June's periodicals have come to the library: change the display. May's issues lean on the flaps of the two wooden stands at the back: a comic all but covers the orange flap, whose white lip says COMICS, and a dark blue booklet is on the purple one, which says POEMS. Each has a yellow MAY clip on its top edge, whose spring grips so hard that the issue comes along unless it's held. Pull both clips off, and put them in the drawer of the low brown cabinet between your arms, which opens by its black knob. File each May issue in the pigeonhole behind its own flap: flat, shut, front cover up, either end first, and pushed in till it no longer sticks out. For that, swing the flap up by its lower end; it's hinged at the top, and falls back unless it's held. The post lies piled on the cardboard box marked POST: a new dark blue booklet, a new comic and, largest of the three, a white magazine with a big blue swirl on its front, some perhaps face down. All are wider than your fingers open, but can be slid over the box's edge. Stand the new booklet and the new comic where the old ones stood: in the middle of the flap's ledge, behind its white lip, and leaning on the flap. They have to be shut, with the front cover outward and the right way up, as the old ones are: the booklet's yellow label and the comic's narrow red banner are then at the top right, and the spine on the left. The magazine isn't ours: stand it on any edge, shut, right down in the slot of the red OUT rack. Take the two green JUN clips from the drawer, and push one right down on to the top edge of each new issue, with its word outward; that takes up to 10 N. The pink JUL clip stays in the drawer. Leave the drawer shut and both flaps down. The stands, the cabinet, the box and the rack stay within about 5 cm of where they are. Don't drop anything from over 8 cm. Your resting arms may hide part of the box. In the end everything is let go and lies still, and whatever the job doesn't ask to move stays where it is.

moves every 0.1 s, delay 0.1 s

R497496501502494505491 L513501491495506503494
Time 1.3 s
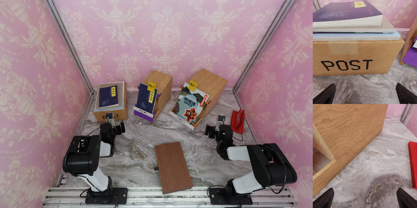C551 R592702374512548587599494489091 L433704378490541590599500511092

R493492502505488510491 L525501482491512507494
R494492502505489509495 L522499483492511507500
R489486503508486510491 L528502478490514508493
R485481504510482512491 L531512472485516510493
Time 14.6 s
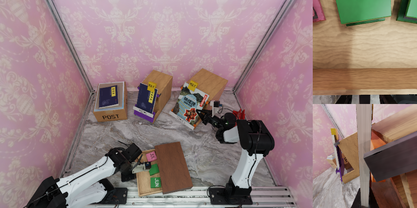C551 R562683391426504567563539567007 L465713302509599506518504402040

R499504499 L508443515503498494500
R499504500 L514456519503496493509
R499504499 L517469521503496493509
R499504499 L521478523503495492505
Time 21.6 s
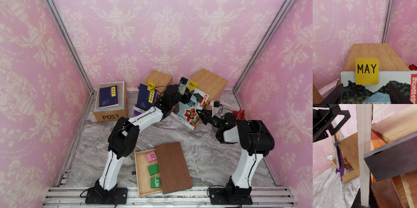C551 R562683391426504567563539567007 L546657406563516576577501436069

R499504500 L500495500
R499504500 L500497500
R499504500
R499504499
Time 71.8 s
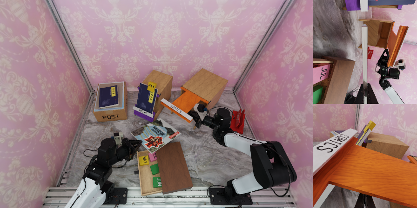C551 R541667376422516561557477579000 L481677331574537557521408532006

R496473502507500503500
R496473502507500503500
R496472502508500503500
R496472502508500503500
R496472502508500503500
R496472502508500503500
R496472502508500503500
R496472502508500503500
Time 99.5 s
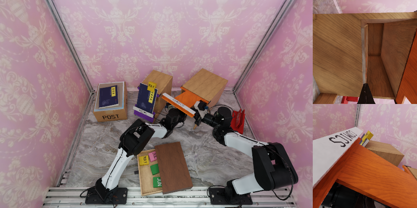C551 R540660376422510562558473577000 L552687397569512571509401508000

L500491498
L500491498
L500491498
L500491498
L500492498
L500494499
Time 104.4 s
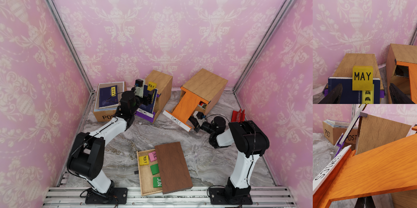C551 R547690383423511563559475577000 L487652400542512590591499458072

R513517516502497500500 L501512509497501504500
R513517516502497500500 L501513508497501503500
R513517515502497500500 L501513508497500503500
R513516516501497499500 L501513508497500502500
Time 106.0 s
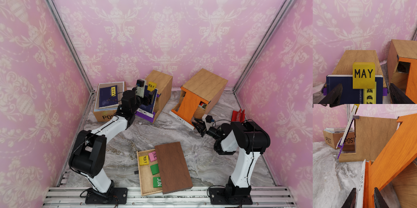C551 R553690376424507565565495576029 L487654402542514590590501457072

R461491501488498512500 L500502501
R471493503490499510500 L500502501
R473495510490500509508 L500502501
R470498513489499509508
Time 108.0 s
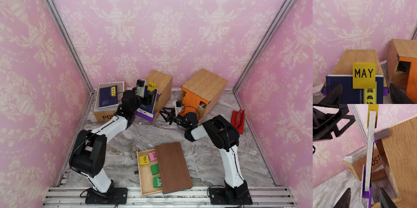C551 R506682391414492551545535582040 L487655402542515589590501457072

R489519508494500499500
R489518507494500498500
R489518507494500498500
R489517506494500498500
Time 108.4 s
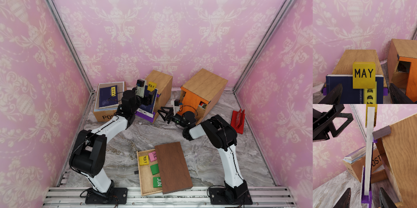C551 R504682393414492551545537582040 L487655402542515589590501457072

R492518505494501498500
R494520503494501498500
R496520502495501498500
R497519502495500498500
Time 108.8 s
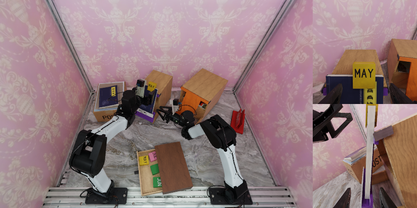C551 R502682393414493551545537581040 L487655402542515589590501457072

R497518502495500498500
R497518502496500498500
R497518502496500498500
R497518502496500498500
R497517502496500498500
R497517502496500498500
R497515501496500498500
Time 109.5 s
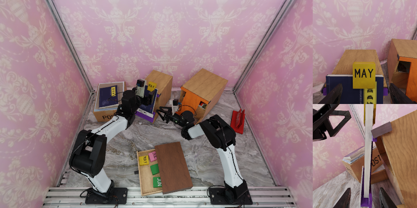C551 R502684393414494551546538580040 L487655402542515589590501457072

R497511501497500499500
R497510501
R497510501
R497510501
R497509501
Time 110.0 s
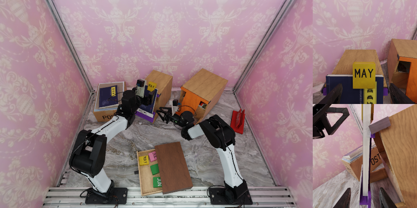C551 R502685394414494551546539580040 L487655402542515589590501457072

R498508501
R499505501
R499503501
R499502501
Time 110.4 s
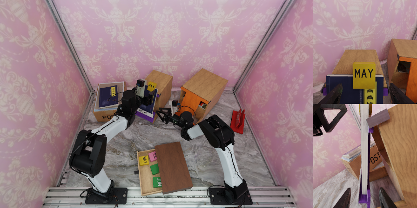C551 R502686394414495551546539580040 L487655402542515589590501457072

R499503501
R499503501
R499503501
R500503500
R499503500
R490503505 L505501509
R481502510 L509502519
R474502514 L513503526
R474504514 L514505525
R484506510497501499500 L509504515
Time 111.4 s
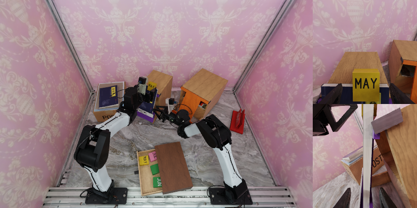C551 R494684397414493550544539581040 L490656410542515589590501457072

R489508508497502498500 L507503511
R491508508497502498500 L506501510
R490506508 L507501511
R490505507 L507503509
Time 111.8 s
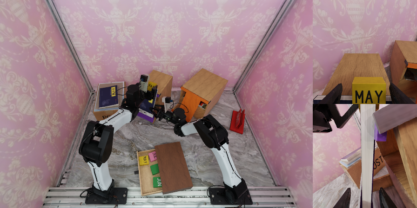C551 R491684399414494552545539580040 L491656414542514589590501457072

R494506504 L506504504
R497506503 L504503501
R499506502499500499460 L504500500500500500460
R499505501499500499460 L504498499500500500460
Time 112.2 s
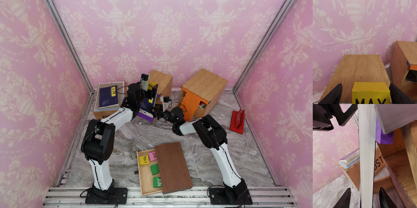C551 R489685400415495552546540579017 L492656415543514589590501457053

R499504501500500499484 L503498499499500500460
R499504501500500499490 L502500500499500500460
R500504501500500499490 L502499500499500500460
R500504501500500499490 L502499499500500500460
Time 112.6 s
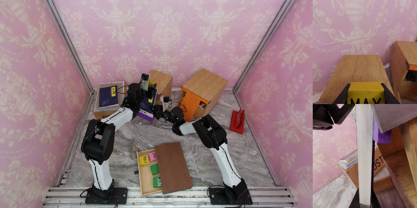C551 R489685400415495552546541579011 L492656415543515589590501457046

R499507500 L502496499
R499509500499500498490 L502493499502499499490
R499510499 L501490498
R498512499498499497490 L501487498503499498490
R498514498497499497490 L501484497504500498490
R498515498497499497490 L501482497505500498490
R498515498497499497490 L501483497505500498490
R498515498497499497490 L501483497505500498490
R498515498497499497490 L501483497505500498490
R498515498497499497490 L501483497505500498490
R498515498497499497490 L501483497505500498490
R498514498497499497490 L502483497505500498490
R498514498497499497490 L502482497505500498490
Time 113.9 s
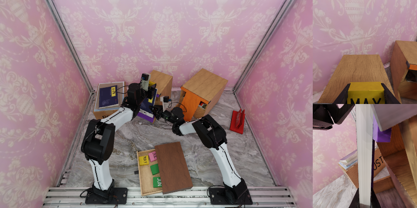C551 R489685400415494552545541579011 L492656415543515589590502457046

R499514498497499497490 L502482497505500497490
R498513498497499497490 L501482497505500497490
R499513498497499497490 L501482497505500497490
R499513498497499497490 L502482497505500498490
R499513498497499497490 L502482497505500498490
R499513498497499497490 L502482497505500498490
R499514498497500497490 L501482497505500497490
R499513498497500497490 L501482497505500497490
R499513499497500497490 L502483497505500497490
R499513498497499497490 L502482497505500498490
R499513498497499497490 L502482497505500498490
R499513498497500497490 L501482497505500498490
R499513499497500497490 L502482497505500497490
R499513499497500497490 L502482497505500497490
R499513498497499497490 L502482497505500497490
R499513498497499497490 L501482497505500498490
R499513498497500497490 L501482497505500498490
R499513499497500497490 L502482497505500497490
R498513498497499497490 L500481497505500498490
R497514497496498497490 L498480497505500498490
R497514497496498497490 L499480496505500498490
R497514497496498497490 L500480496505501498490
R497514497496499497490 L500480496505501498490
R497514497496498497490 L500480496504501498490
R496521495494498496490 L500480496504501498490
R495528493492497495490 L500480496505501498490
R494535490490496493490 L500469495508501497490
R494540489489495492490 L500459494511501496490
R494539489489495492490 L500458494511500496490
R494539488489495492490 L500451494513501495490
R494539488489495492490 L500445493515501494490
R494539489489495492490 L500441493517501494490
R494539489489495492490 L500437493518501493490
R494539488489495492490 L500437493518501493490
R494539489489495492490 L500437493518501493490
R494539489489495492490 L500437493518501493490
R494539489489495492490 L502436492521503499490
R494539488489495492490 L503437491523505504490
R494539489488495493490 L503442491522504503490
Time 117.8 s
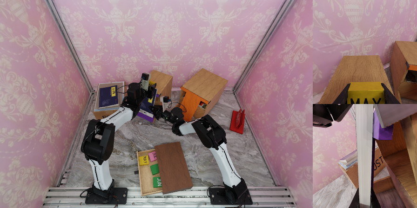C551 R489685400414494552546538580011 L493653415544512589589506455046

R494539489487495493490 L501452491518503501490
R495539490486496493490 L498465493510500495490
R495539489487495493490 L496487497500497490490
R495539489487495493490 L495506501492496487490
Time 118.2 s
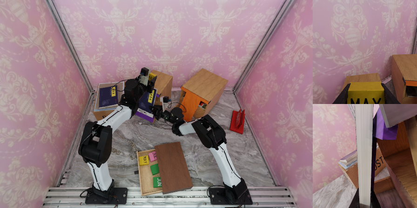C551 R489685400415494552545539580011 L493637413546495589588511455046

R495539489487495493490 L494514504488495484490
R495539489488495493490 L495515503489495488490
R495539489488495493490 L496515503491496492490
R495539489488495493490 L498515501496498501490
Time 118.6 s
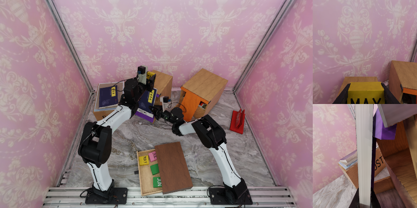C551 R489685400415494552545539580011 L492637414543495590590498457046

R495539489488495493490 L501515500500500508490
R495539489488495493490 L501515500500500508490
R495539489488495493490 L502515499499500507490
R495539489488495493490 L502515499498500504490
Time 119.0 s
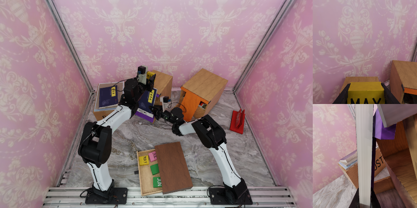C551 R489685400415494552545540580011 L492637414543495590590502457046

R495539489488495493490 L503515499497500503490
R495539489488495492490 L502515499497500503490
R494539489488495492490 L502515500497500502490
R495539489488495493490 L502515500497500502490
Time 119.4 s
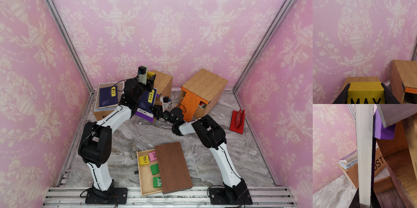C551 R489685400415494552545540580011 L492637414543495590590503457046

R495539489488495492490 L502515500497500502490
R495539489488495492490 L502515500497500502490
R495539489488495493490 L502515500497500502490
R495539489488495493490 L502515499497500502490
R495539489488495492490 L502515499497500502490
R495539489488495492490 L501515500497500502490
R494539489488495492490 L501515500497500502490
R495539489488495492490 L501515500497500502490
R495539489488495493490 L501515500496500502490
R495539489488495493490 L501515500496500501490
R494539489488495492490 L501514500496500501490
R495539489488495492490 L501514500496500501490
R495539489488495492490 L501514500496500501490
R495539489488495492490 L500514500496500501490
R495539489488495492490 L500514500496500501490
R495539489488495492490 L500514500496500501490
R495539489488495492490 L501514500496500501490
R495539489488495492490 L501514500496500501490
R494539489488495493490 L500512500497500501490
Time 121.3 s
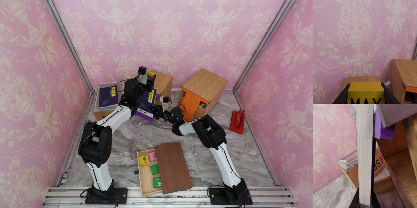C551 R489685400415494552545540580010 L492637414543496590590504457046

R494539489488495493490 L500510501
R495539489488495492490 L500510501
R495539489488495492490 L500509500
R494539489488495492490 L500509501
R495539489488495492490 L500509500
R495539489488495492490 L501509500
R495539489488495492490 L501509500
R494539489488495492490 L500509501
R495539489488495492490 L500509501
R495539489488495492490 L502515487494502505490
R494539489488495492490 L505521473491504509490
R495539489488495492490 L506525461489506512490
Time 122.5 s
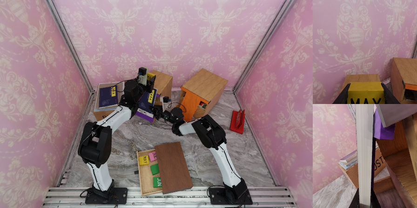C551 R489685400415494552545540580010 L491641412544501590590505456046

R495539489488495493490 L507515468492505509490
R494539489488495493490 L508516467492506510490
R494539489488495492490 L508523465490506511490
R495538489488495492490 L507532459487507513490
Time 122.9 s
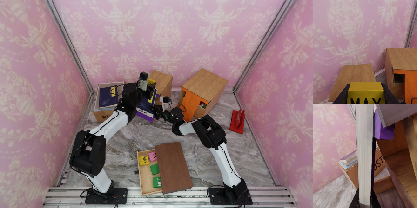C551 R489685400415494552545540580010 L493643400548510587587510451046

R495539489488495492490 L507527466489506511490
R496530491491496494490 L506525466490506511490
R497521493493497496490 L505529464489506512490
R499512496496498497490 L506534458487507514490
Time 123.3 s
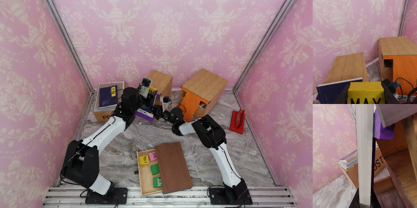C551 R489685400415494552545540580010 L494647389552521583582514445046

R499511496496498498490 L505528465489506512490
R499505498498499497490 L504528465489507512490
R500500499500499497490 L503531462489507512490
R500494500502500497490 L504535456487508514490
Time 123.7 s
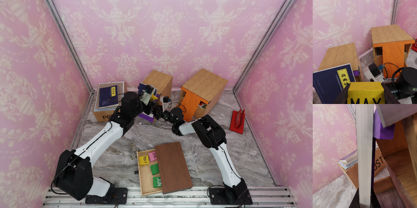C551 R489685400415494552545540580010 L495652378554533577577517439046

R500493501503500497490 L504530464489506511490
R501488502505500496490 L502529464489506511490
R501482502507500495490 L500532462488506512490
R501476503509500494490 L500535456487507514490
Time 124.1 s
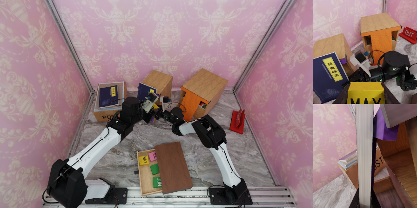C551 R488685400415494552546537581011 L497657367556544570571519432046

R502475504509500495490 L499529465490505512490
R502476504508500496490 L497530465490505513490
R502476504508500497490 L496533463489505514490
R503476505507500498490 L496535456488506515490
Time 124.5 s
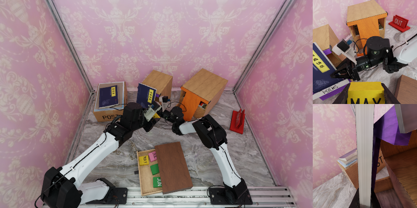C551 R488685400414496551547534582011 L498662355557554562563520425046

R502477505507500498490 L495530464490504513490
R502477504506501498490 L493530464490504513490
R502477504506501499490 L493531463489504514490
R503477505506501499490 L493534457488506515490
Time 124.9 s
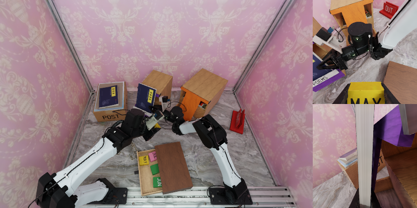C551 R488685400414496551546534582011 L499666344556563554556520420046

R503477505506501499490 L493529465490504513490
R503477505506501499490 L491530464490504514490
R503476505506501499490 L490531462489505515490
R503477505506501499490 L490533456488506516490
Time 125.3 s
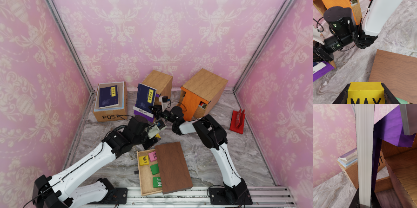C551 R488685400414496550546534582011 L499671333553572545547519414046

R503477505506501499490 L489529465490504514490
R503477505506501499490 L487530464490504514490
R503477505506501499490 L487531463490503515490
R503477505506501499490 L487533457489504516490
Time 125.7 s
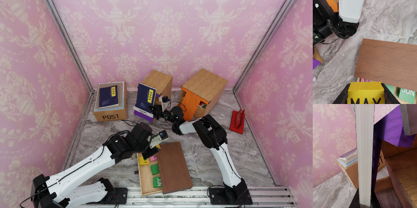C551 R488685400414496550546534582011 L499677321549580535538517409046

R503477505506501499490 L487528466490502514490
R503477505506501499490 L484528467490502514490
R503477505506501499490 L484529465490502515490
R503477505506501499490 L484532458489504516490
